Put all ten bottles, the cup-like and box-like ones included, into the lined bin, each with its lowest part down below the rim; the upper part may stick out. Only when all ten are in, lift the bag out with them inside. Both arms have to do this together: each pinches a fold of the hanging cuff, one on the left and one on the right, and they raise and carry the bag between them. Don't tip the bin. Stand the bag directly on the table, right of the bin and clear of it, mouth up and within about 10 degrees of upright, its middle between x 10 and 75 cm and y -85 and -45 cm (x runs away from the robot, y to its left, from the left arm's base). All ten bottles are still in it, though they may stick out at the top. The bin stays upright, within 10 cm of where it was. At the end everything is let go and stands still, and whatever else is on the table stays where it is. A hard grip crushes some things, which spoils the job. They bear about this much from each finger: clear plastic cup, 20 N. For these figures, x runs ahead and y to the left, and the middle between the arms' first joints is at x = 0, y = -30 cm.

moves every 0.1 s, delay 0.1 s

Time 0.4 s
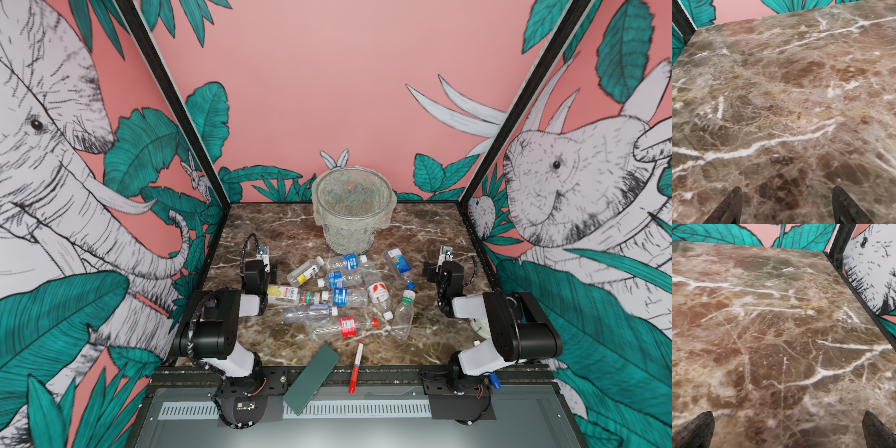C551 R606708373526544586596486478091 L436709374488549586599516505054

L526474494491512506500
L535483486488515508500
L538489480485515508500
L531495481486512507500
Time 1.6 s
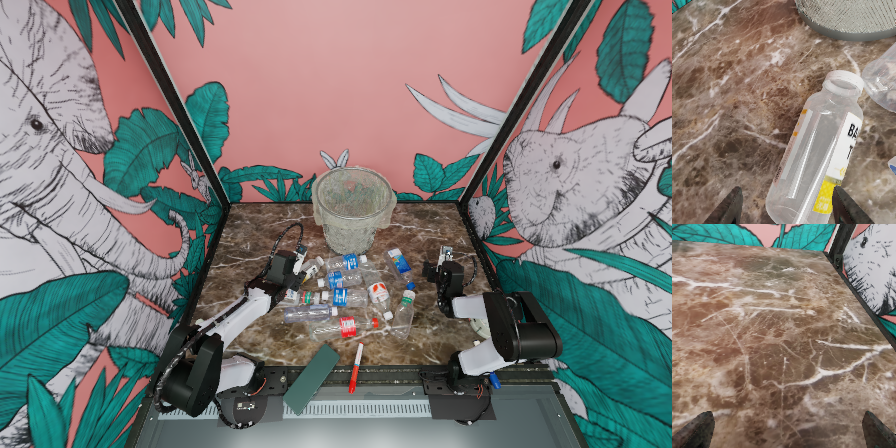C551 R606708373526544586596486478091 L469701360511574567587526457054

L528493480491509508500
L527496479491509509500
L527501478489509509500
L525502478489508509500
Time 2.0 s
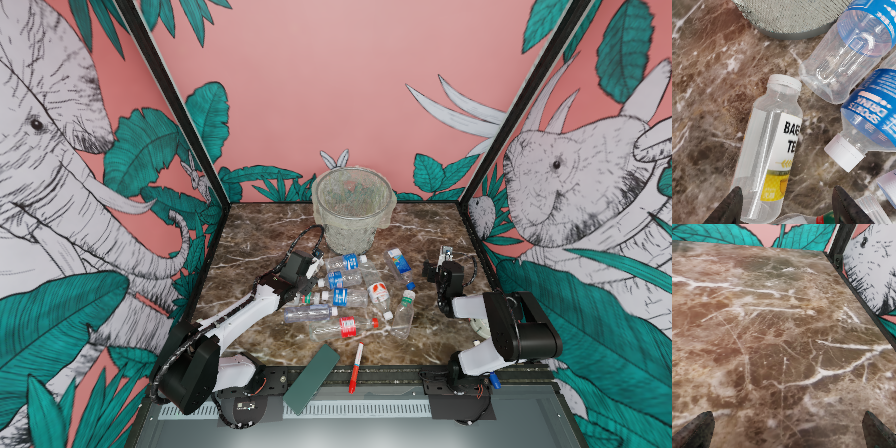C551 R606708373526544586596486478091 L480699355515579560579527445054

L526500478489508509500
L527499477490508509500
L526499477490508509500
L526501476490508509500
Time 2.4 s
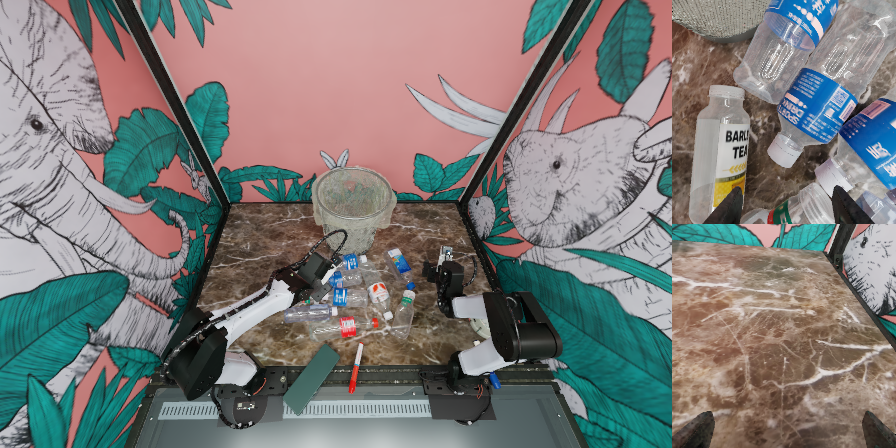C551 R606708373526544586596486478091 L492699348517586549568526432054

L526501476490508509500
L525501477490508509500
L526500476490509509500
L527501474489509509500
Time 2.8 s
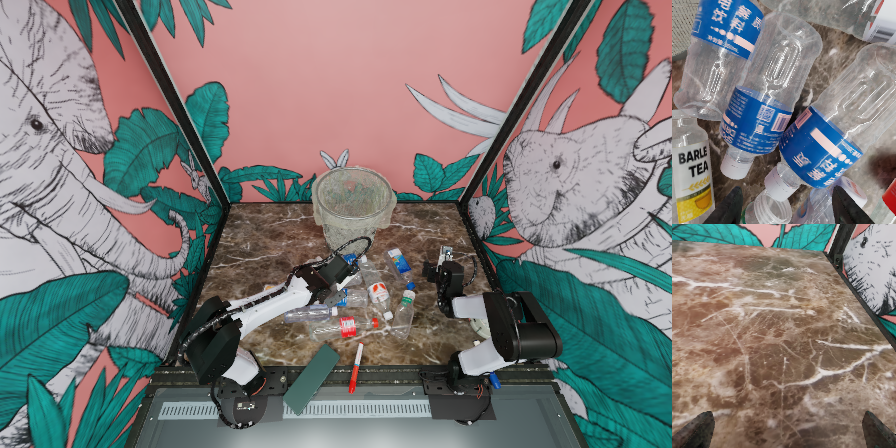C551 R606708373526544586596486478091 L504700341516591538556523421054

L526501473489509509500
L527502472488510509500
L526502471488511510500
L524502473488510510500
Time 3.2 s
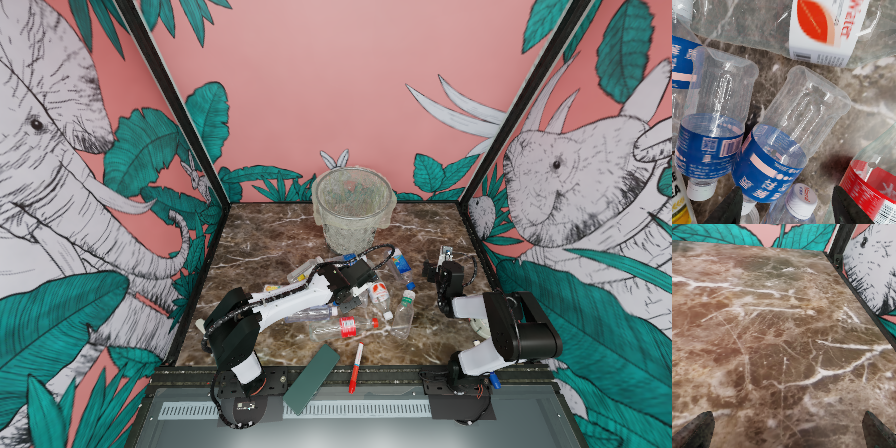C551 R606708373526544586596486478091 L515700335515595529546520413054

L524503471488511510500
L521503471488511511500
L519503472489511510500
L508502479491508509500
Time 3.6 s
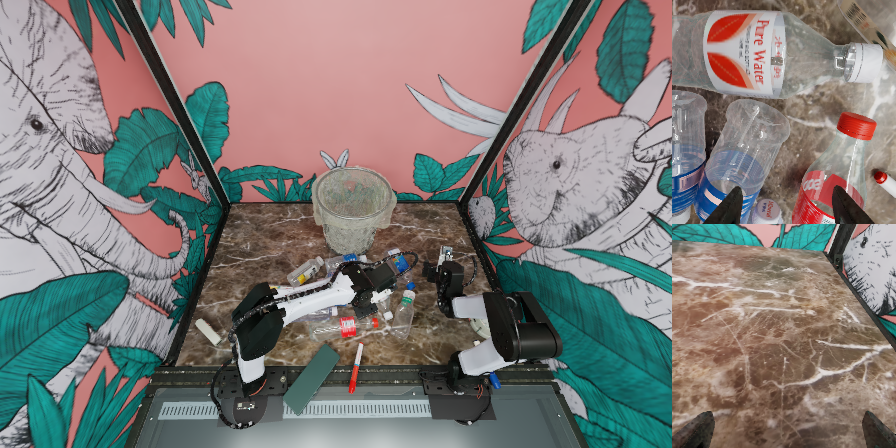C551 R606708373526544586596486478091 L527701328512598518535513407054

L503501481492508509500
L502501483492507509500
L505501484493507508500
L504502484493507508500
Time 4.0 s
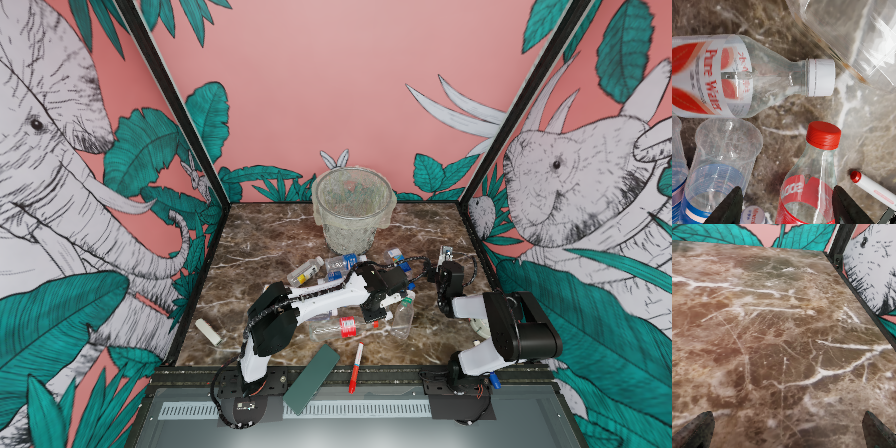C551 R606708373526544586596486478091 L532701324509599512527509404054

L500502485494506508500
L496501489495505507500
L495500489495505507500
L497500489495506507500
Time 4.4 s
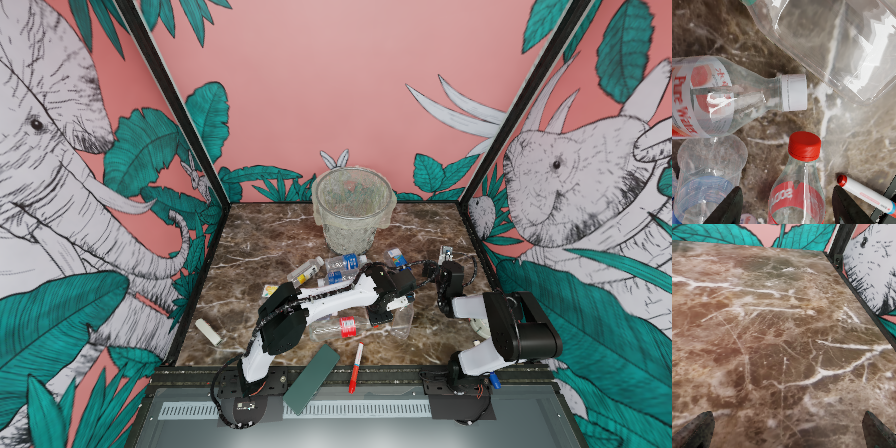C551 R606708373526544586596486478091 L535702322507599508522506403054

L499500489494506507500
L499501489494506507500
L495502490494506508500
L492501491494506508500
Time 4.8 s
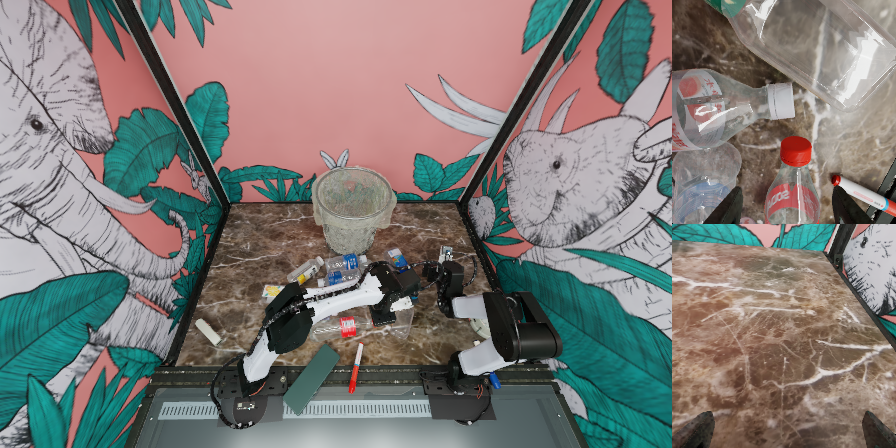C551 R606708373526544586596486478091 L538702321506600505518504402054

L491501492495505507500
L490500492496504506500
L490500493497502505500
L491500494497502505500
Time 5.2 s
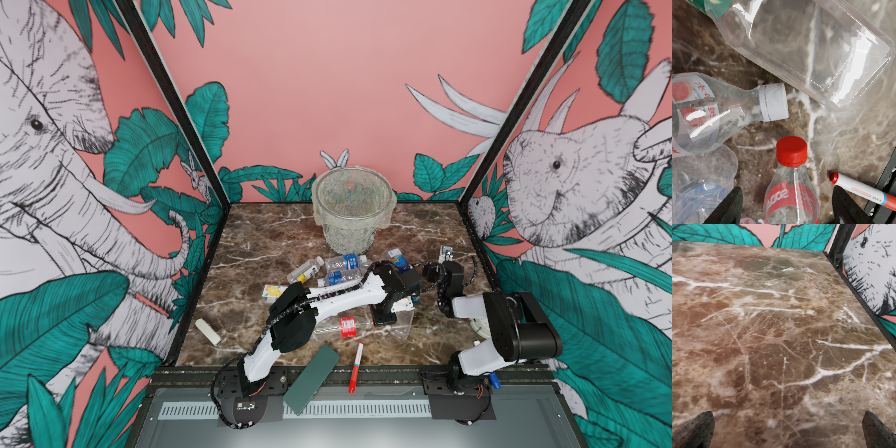C551 R606708373526544586596486478091 L538702320504600502515502401054

L491500494497501505500
L491500494497501505500
L491500494497501505500
L492500495498501505500
L492500495498501505500
L493500496498501504500
L494500496498501504500
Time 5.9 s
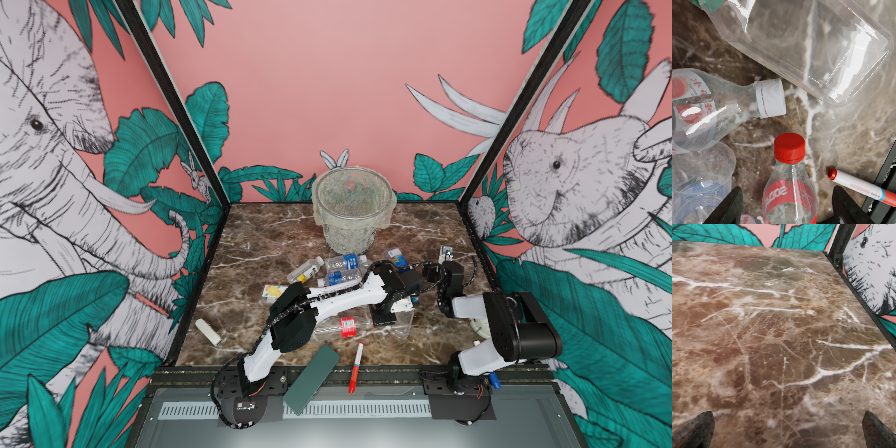C551 R606708373526544586596486478091 L537702319503600502514501401054

L494500496498501503500
L495500496498501503500
L494500496498501503500
L494500496499501503500
L494500497499501503500
L494500497499501503500
L494500497499501503500
L494500497499501503500
L494500497499501503500
L495500497499501503500
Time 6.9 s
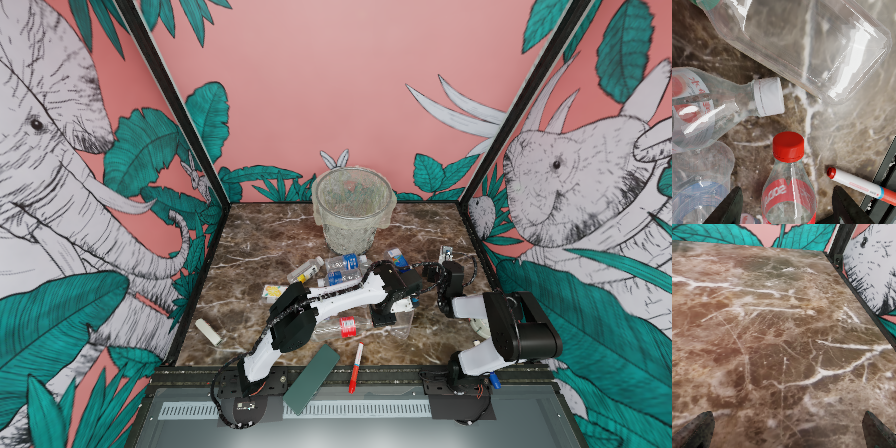C551 R606708373526544586596486478091 L537702319502600501514501401054

L496500497
L498500498
hold
hold
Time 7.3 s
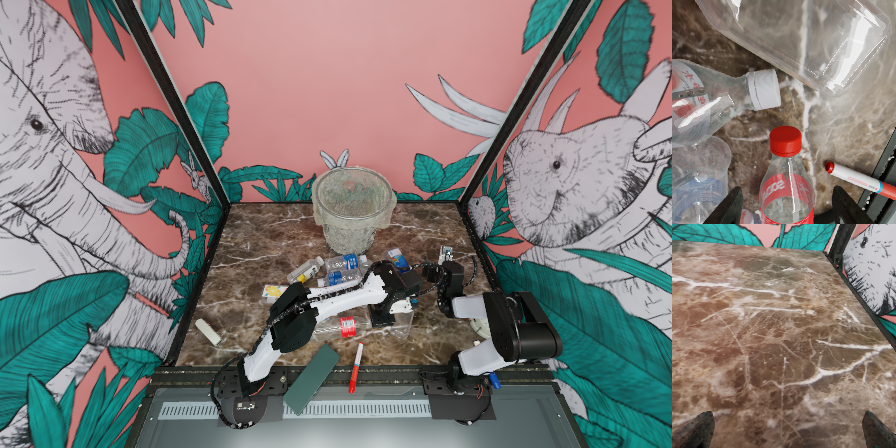C551 R606708373526544586596486478091 L536702318500600500514500401054

hold
L500507500
L499514501
L499521501
L499527500500500502500
L500528501
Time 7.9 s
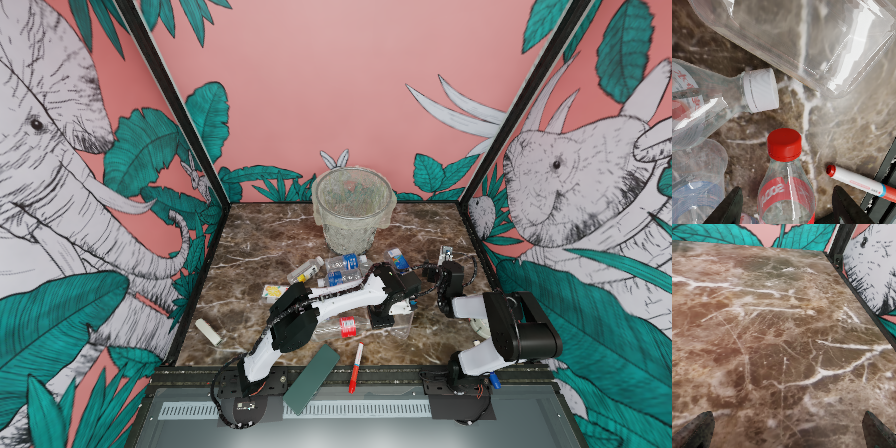C551 R606708373526544586596486478091 L536705318499600500513500401054

L501528502
L501526501
L501523502
L502520502
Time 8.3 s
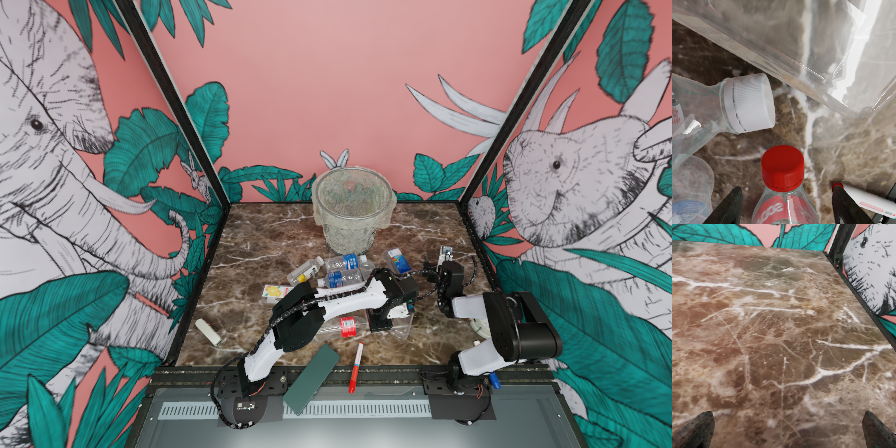C551 R606708373526544586596486478091 L535712318498600499513499401054

L501515502
L501514501
L500513501
L499515500
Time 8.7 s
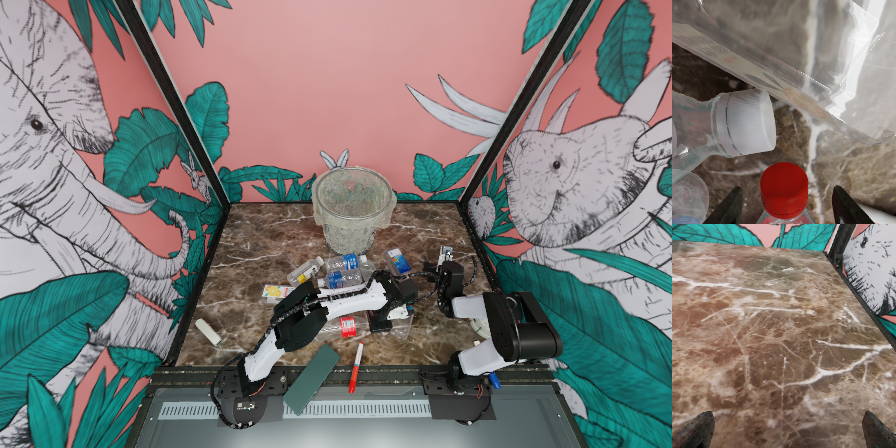C551 R606708373526544586596486478091 L536715318499600500513500401054

L498517500
L498516500500500500500
L498513500
L498509500
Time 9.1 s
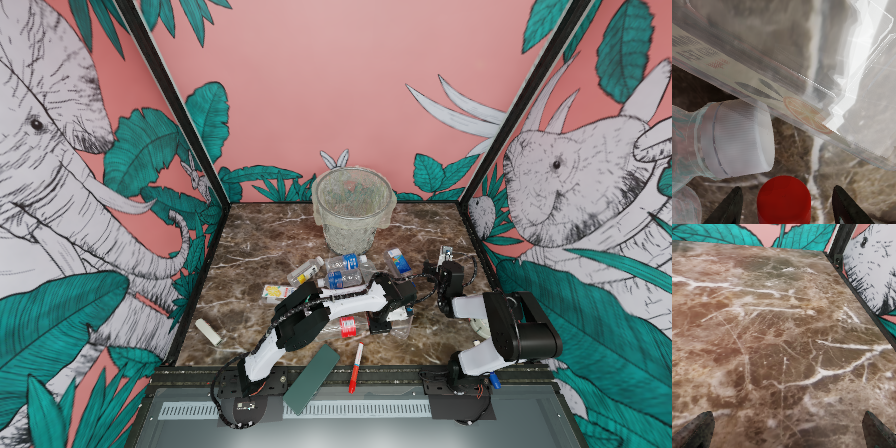C551 R606708373526544586596486478091 L536718318499600500513500401054

L499507501
L498506501
L497506501
L497506500
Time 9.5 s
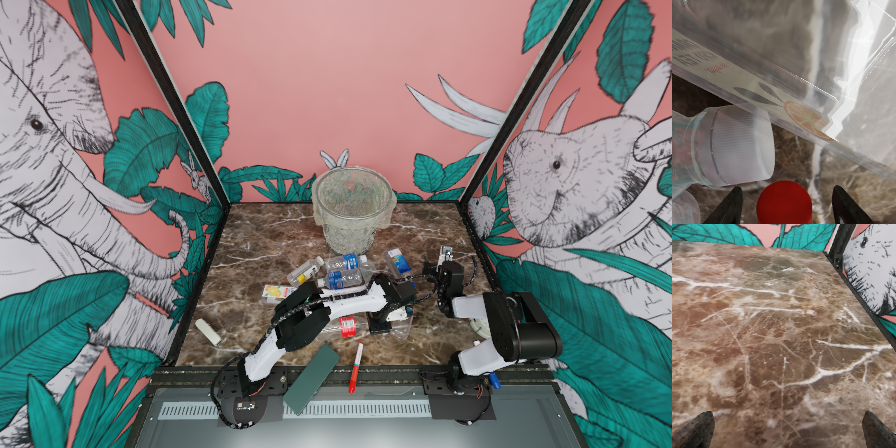C551 R606708373526544586596486478091 L536718318500600500513500401054

L497506500
L497506500
L497506500
L497506500
L497505500
L499503501
L500502501
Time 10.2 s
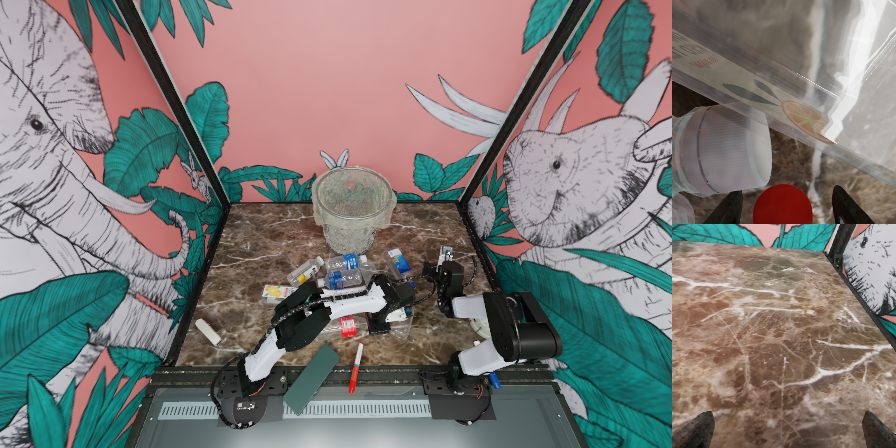C551 R606708373526544586596486478091 L536720318499600500513500401054

hold
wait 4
R500498500499500500495 L499501501500499500495
R500496500498500501495 L498501501500499499495
R499493500497501502490 L499501501500499499490
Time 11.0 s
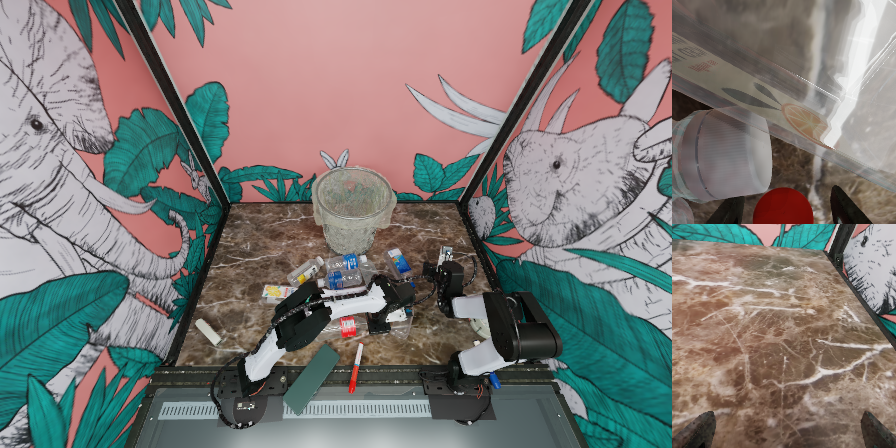C551 R606709373527546585596485478087 L536720318499600500513500401050

R498489501497501503490 L500499501500499499490
R497490500496502504490 L502496501500500499490
R497494497494502504490 L502496501500500499490
R495498494492502505490 L502490501501500499490
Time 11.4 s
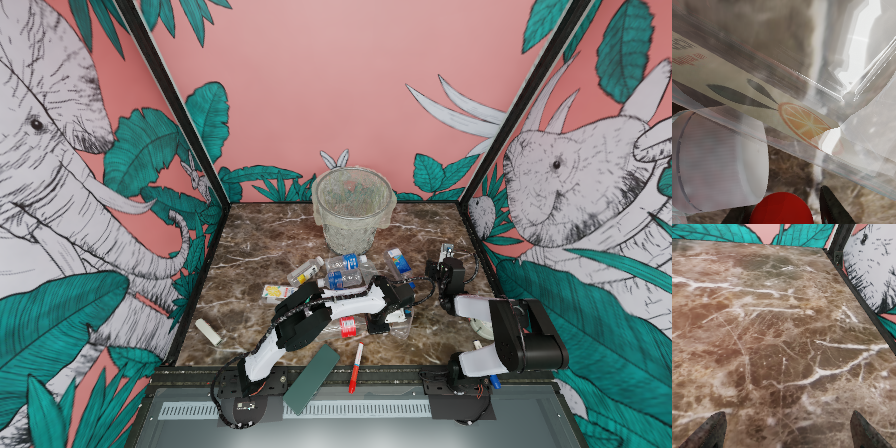C551 R606706373526548584596486477074 L535721318499600500513500401037

R493499492492502505494 L502484501501500499490
R492498492492502505500 L502471502502501498490
R492499491491503505500 L502458503504501497490
R493498491492503504500 L502446506507502496495
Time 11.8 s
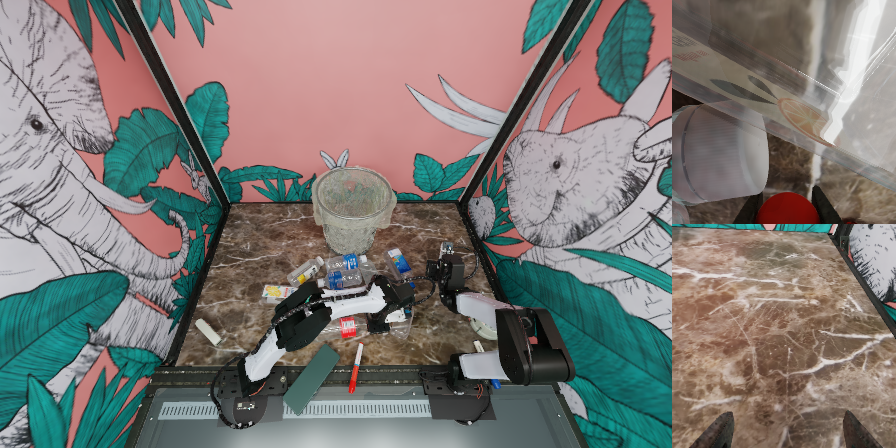C551 R603705371525556579597489478066 L535719318498600499513500401028

R494498491492503504500 L501437510510503495495
R496499491493503503500 L500436511510504494495
R496499492494503503500 L500436513512505494505
R495498492494503503500 L497438515513506494500
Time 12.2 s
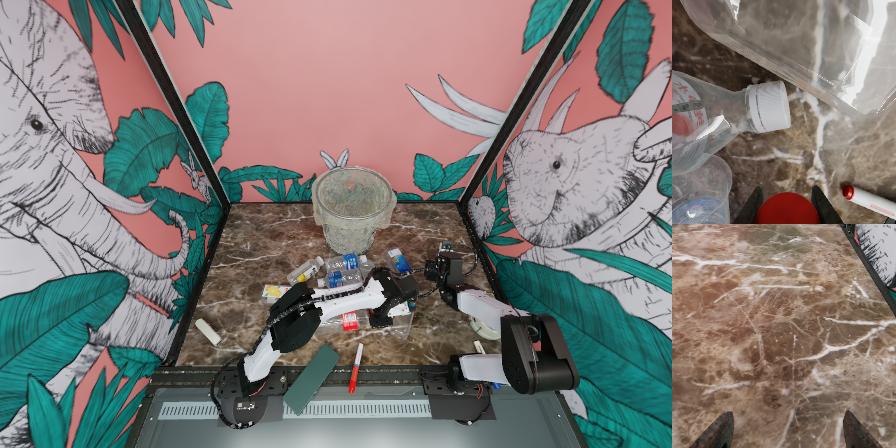C551 R602705369524562574597490477066 L536706321502600507510507401028

R494496493494503503500 L497438517514506494500
R496495495496503503500 L497447514512505495500
R496495494496503503500 L497446516513505494500
R496497493496503503500 L497444519514505494500
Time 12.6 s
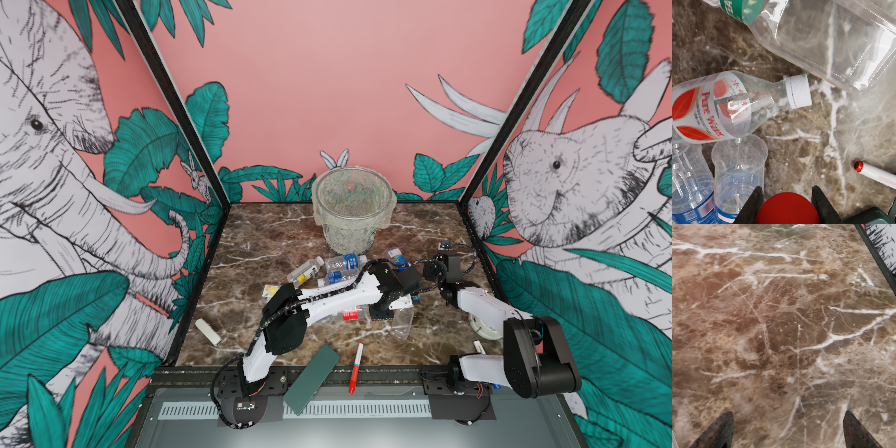C551 R600705367523567571597491476066 L537695325506599516505516401028

R494495493495503503500 L497438522516506493500
R496494495497502502500 L498444518514505493500
R496494494496503502500 L496443519515504492500
R496496493496503502500 L494442522515504493500
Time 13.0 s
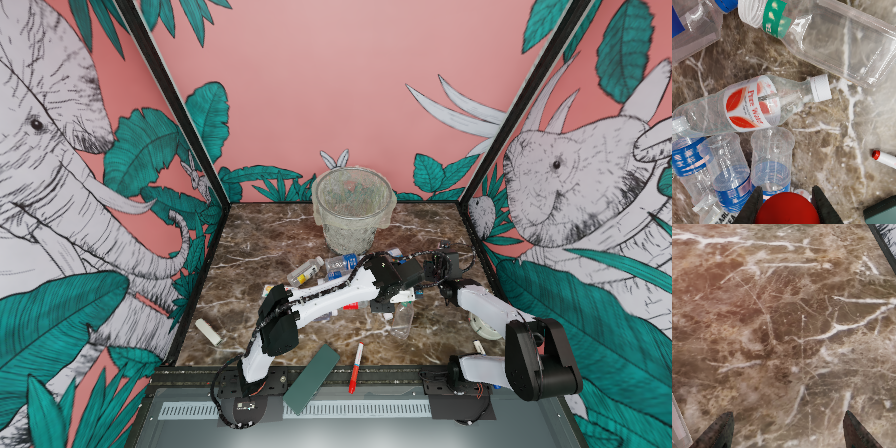C551 R599704366522570568597492476066 L537686328509596525500525403028

R494495492495503503500 L495437526517505492500
R496495494496502502500 L495444522515504492500
R496495493496502502500 L494443521515504492500
R495495493495503502500 L494441521516504492500
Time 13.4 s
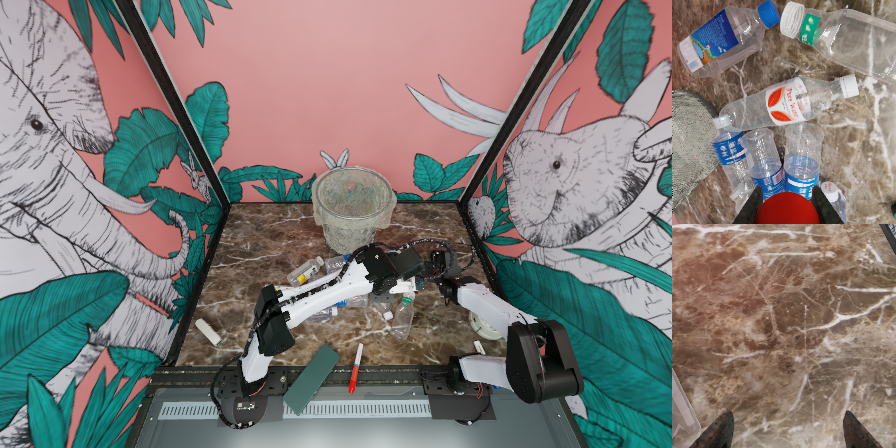C551 R597704364522574564597493475066 L537676334514593534496535406028

R493495492495503503500 L496434525518505490500
R495495493496502503500 L495442521516504491500
R496497492496502502500 L494440521516504491500
R494498491495502503500 L496437523517504490500
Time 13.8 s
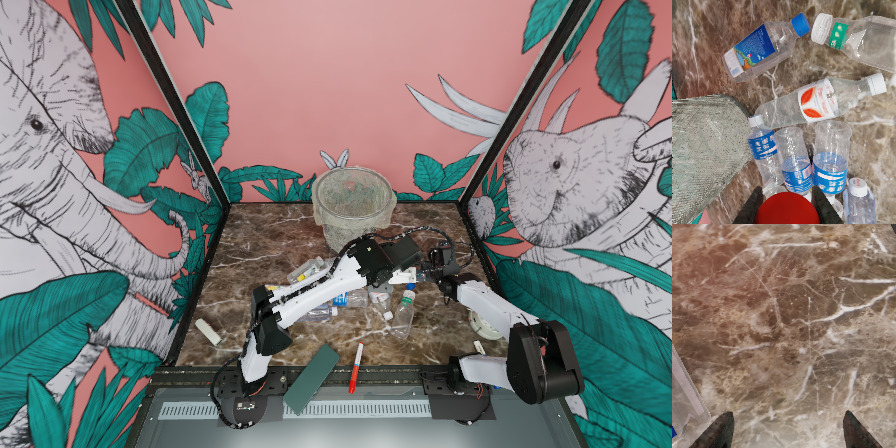C551 R595704363521577561596494474066 L537666339519588543492545411028

R492496492495502503500 L497431526519505489500
R493495494496502503500 L495442521516503490500
R493497492495502503500 L495443521516503490500
R493498491494502503500 L497439523517504489500
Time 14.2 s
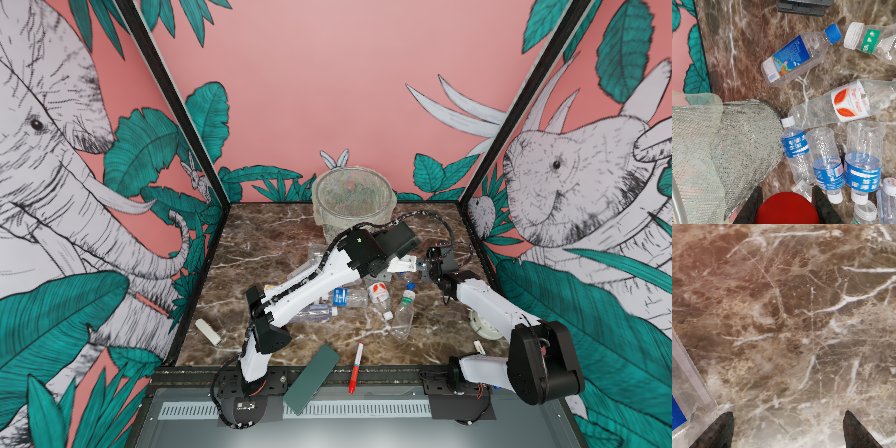C551 R594703361520579558596495473066 L537655345525582551489554417028

R492498490493502503500 L499429527520505487500
R493499492494502503500 L499437523518503487500
R493501491494502503500 L500442524518504488500
R492503490493502503500 L501443525518505488500
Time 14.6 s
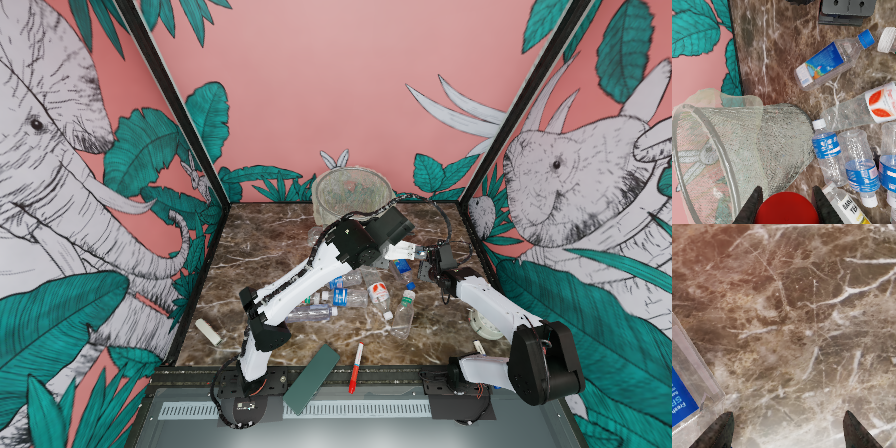C551 R592702360519582554596496471066 L537644351533574558488565425028

R490503489492501504500 L502433530520505485500
R492502491493501503500 L503439523517504485500
R492503490492501503500 L507443525516506484500
R491504489492502503500 L511449528515507484500
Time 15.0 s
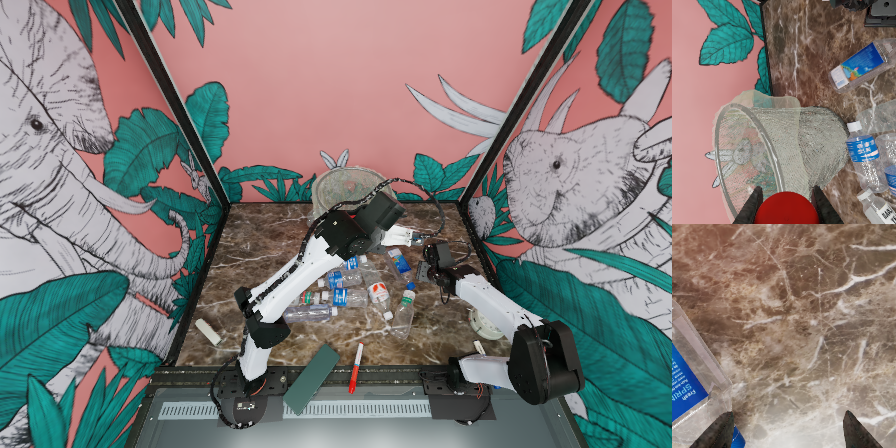C551 R590702358518584551596497471066 L536634358539565565489573433028

R490504489491502503500 L512446534516508483500
R490503488491502504500 L514446539516508480500
R490503487490502504500 L517448540516509478500
R491503486490502503500 L517452537514510478500
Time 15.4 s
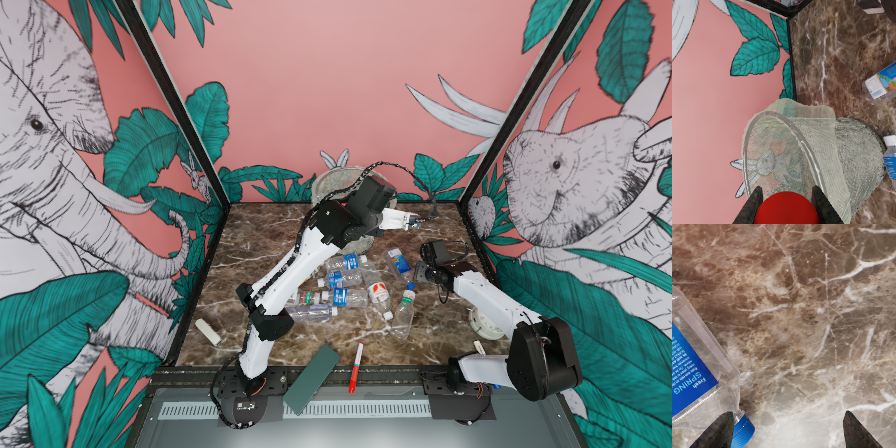C551 R588702356516587546595498470066 L538627369548556568492580440028

R490504486490502503500 L518457539511509475500
R490504485489502504500 L517460540509508473500
R491504486490502503500 L514463533507507474500
R490504485489502503500 L511469532503505473500
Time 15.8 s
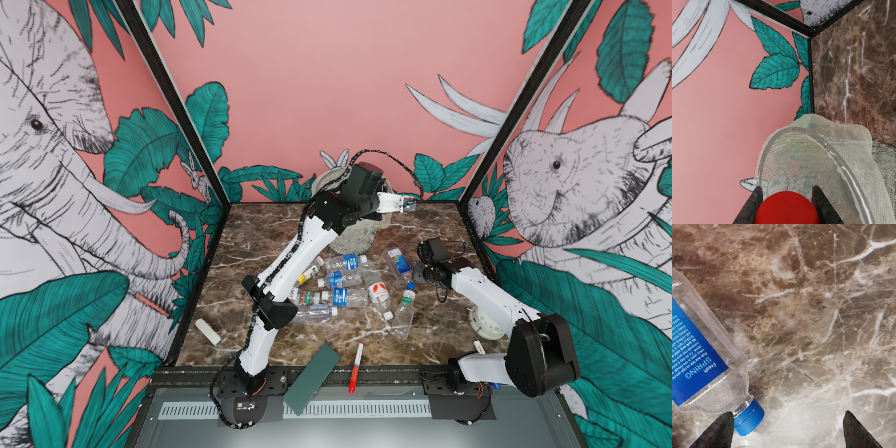C551 R585702354514591540595500469066 L541627384559545567502582442028

R489504484489502503500 L508474532498503472500
R491504485490502503500 L506475526498502475500
R491504484489502503500 L502484528494500476500
R490504483488502504500 L500484527492499474500
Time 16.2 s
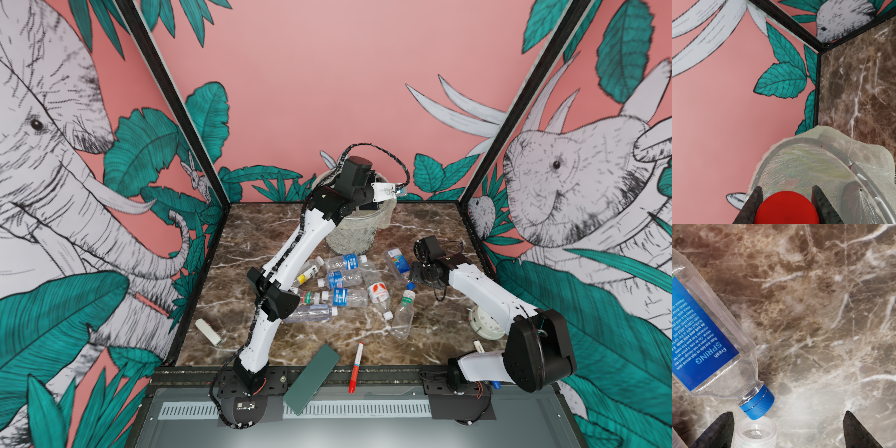C551 R582702352511593534595500467066 L541631394565542563514575435028

R491504485490502503500 L500474518497499477500
R491504484489502503500 L497478521495498477500
R490504482488502503500 L497486523492498477500
R488503482487503503500 L497498527487497477500
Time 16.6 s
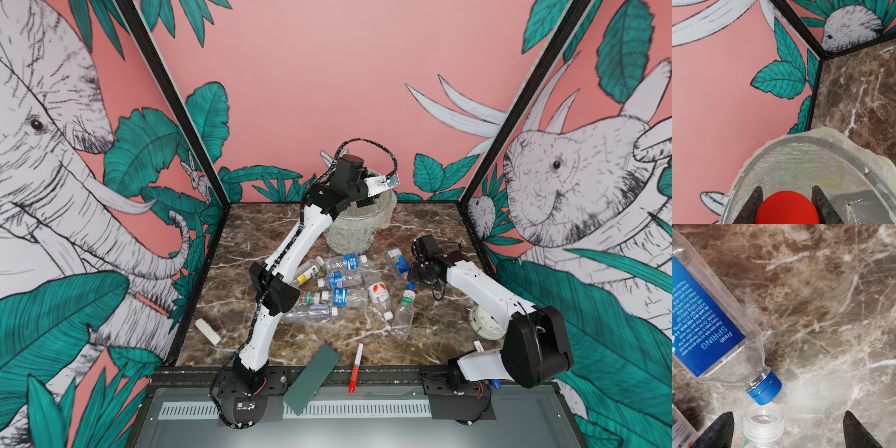C551 R580702350509595529594501466066 L539633400568540562527565429028

R487503480486503504500 L495507531484496478500
R488503479485503504500 L496508527483495478500
R490503479485503503500 L498500519486496479500
R492503481488502502500 L501485510492497482500
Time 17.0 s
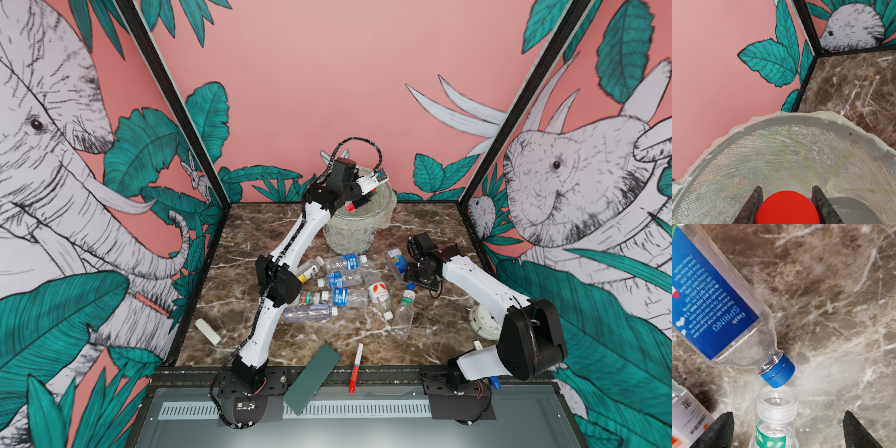C551 R576702348506598521593502464066 L536647410569544557540543419028

R493503482488502502500 L504484507494498484500
R494503482488502502500 L506489506494498486500
R494503484489502502500 L505489507495498487500
R496503485490501501500 L502483506498499488500
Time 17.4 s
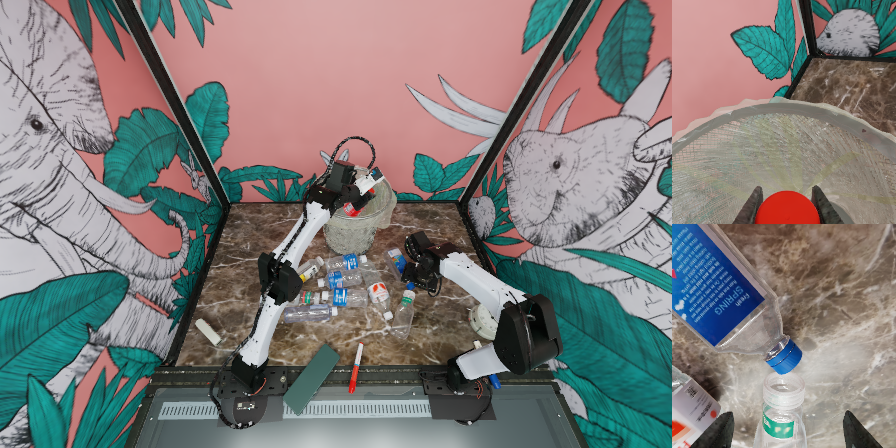C551 R574702346503599514593503462066 L537653411570547554546528416028

R496502485490501501500 L501480505500499489500
R496502486490501501500 L501479505501499490500
R496501486490501501500 L503481504501499491500
R497502485490501501500 L503483504501499492500
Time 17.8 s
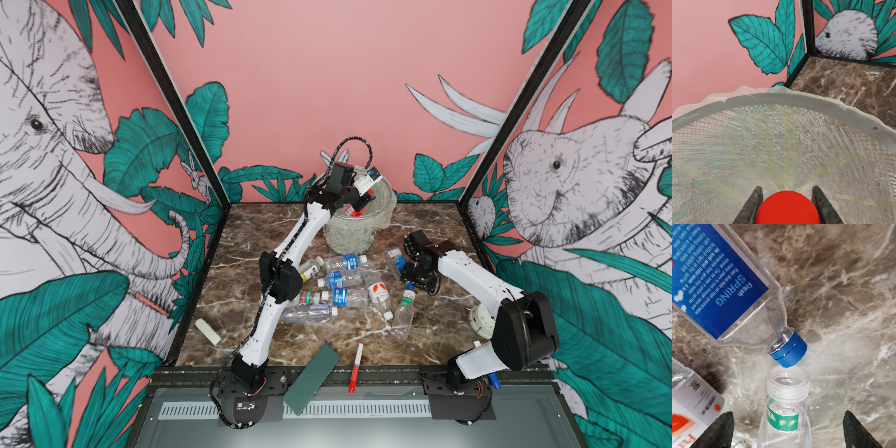C551 R572702345501599510592503462066 L536655412571547552549520415028

R498502485490501500500 L503484504501500492500
R499502486490501500500 L503486504501500493500
R499501487489502501500 L503486504500499493500
R500501487490501501500 L502483504502499493500
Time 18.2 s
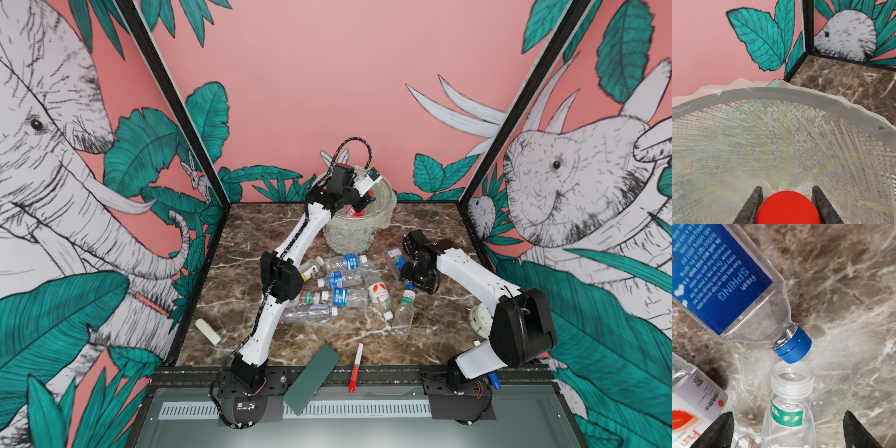C551 R571702345500600507592503461066 L537658412571549551551515415028

R501501487491501500500 L502479503503500493500
R501501487492501499500 L501475502504500493500
R502501488493501499500 L501475502505501494500
R502501489494501499500 L501475502505501494500
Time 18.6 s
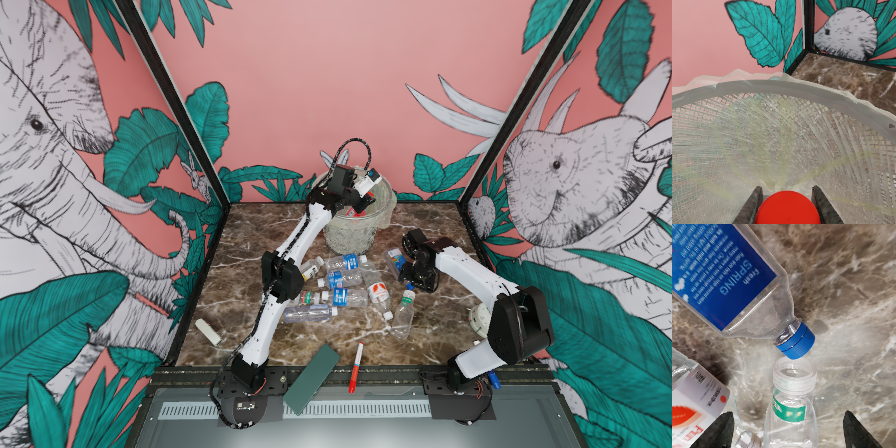C551 R570702345499600505592503461066 L537659413571549551552513415028

R502502488494501499500 L501475502505501494500
R502502488494501499500 L501475503506501494500
R503502488494501499500 L501475503506501494500
R503502488494501499500 L501475503506501494500
R502502488494501499500 L501475503506501494500
R502502488494501499500 L501475503506501494500
R503502488494501499500 L501475503506500494500
R503502488493501499500 L501477502505500495500
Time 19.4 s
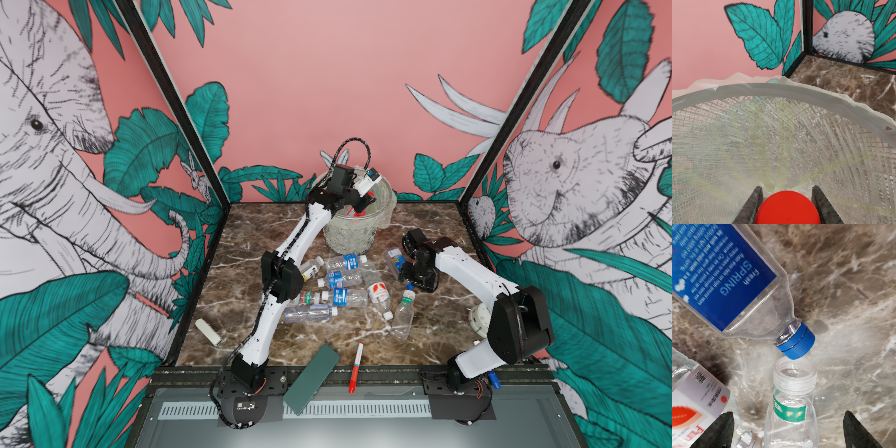C551 R570702345499600505592503461066 L537658413572548550551512415028

R503502488493501499500 L500481501504500497500
R502502488494501499500 L500483500503500497500
R502502488494500499500 L500486499503500498500
R502502488494500499500 L500492499
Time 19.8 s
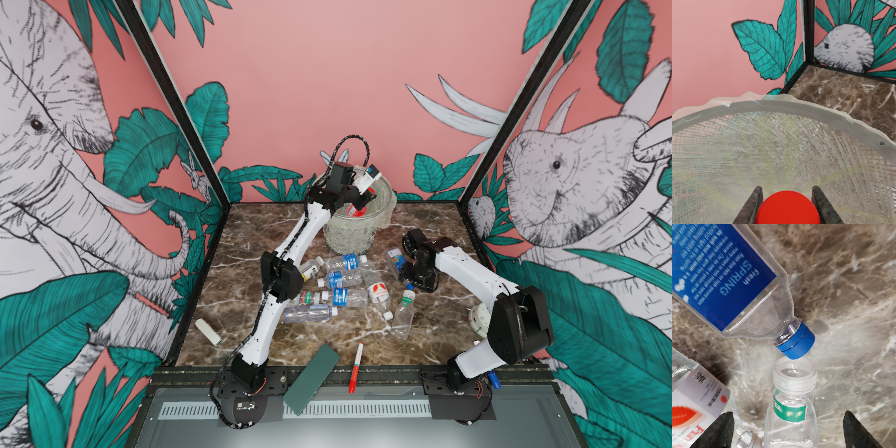C551 R570702345499600505592503461066 L538655413573544552552513415028

R503502489494501499500 L499493500
R503502489494501499500 L499493500
R502502488494501499500 L499493500
R502502488494500499500 L499493500
R502502488494500499500 L500493500
R503502488494501499500 L499493500
R502502489494501499500 L500493500
R502502488494501499500 L500493500
R502502488494501499500 L500493500
R503504487493501499500 L499493500
R504507486492501499500 L500494500
R503507486492501499500 L500494499
R503510485491500498500 L500494500
R504513483491500498500 L500494500
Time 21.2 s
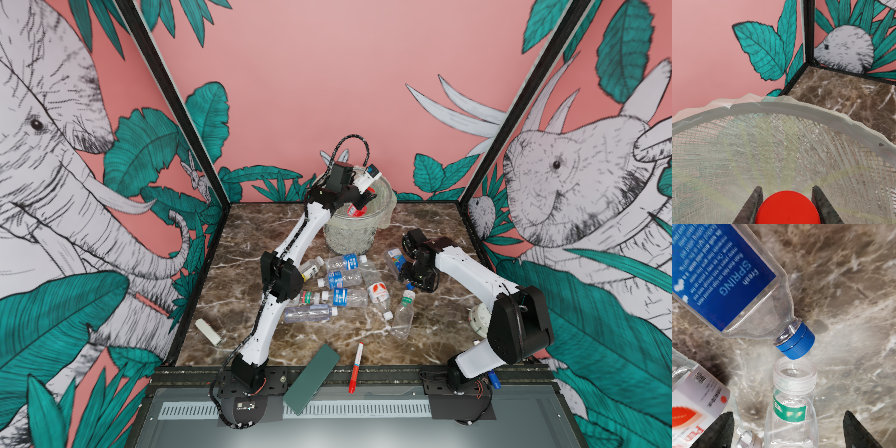C551 R570702345499600505592503460066 L538655413573544552552513415028

R504512483491501498500 L500494500
R504513483491501498500 L500494500
R503513484491501499500 L500495500
R504512484491501499500 L500495500
